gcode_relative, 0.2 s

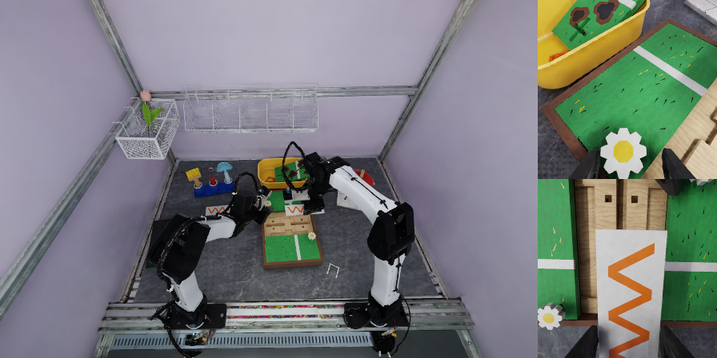R 342 -85 142, -1 26 -96, 100 7 1, 45. L 392 64 74, 62 -56 -55, -67 -74 0, 48. Camera -118 54 877, 64 0 -77, -1 -100 -1

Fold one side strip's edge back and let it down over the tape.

T1 G91 G1 X0.0 Y0.0 Z0.0 A0.0 B0.0 C0.0 S33.9
T2 G91 G1 X-0.1 Y-0.1 Z-0.3 A0.0 B0.0 C0.0 S49.7
